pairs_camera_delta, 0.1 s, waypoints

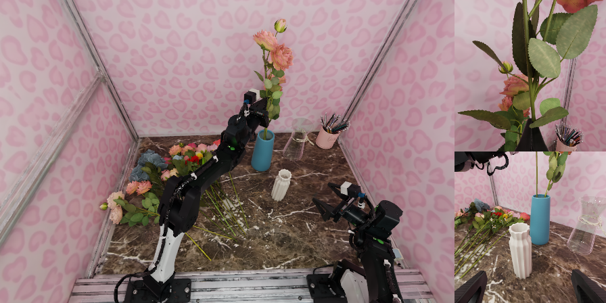R 341 147 743, -63 -53 56, 77 -50 40, 91. L 138 -185 756, 54 -81 23, 79 40 -46, 0. Camera 876, -1 -63 -77

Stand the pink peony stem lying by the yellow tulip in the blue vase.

R: position x=+0 y=+0 z=-1 rotation rx=-0.3 ry=+0.1 rz=-0.1 grip=+1 | L: position x=+1 y=+15 z=+39 rotation rx=-1.4 ry=+1.2 rz=-1.1
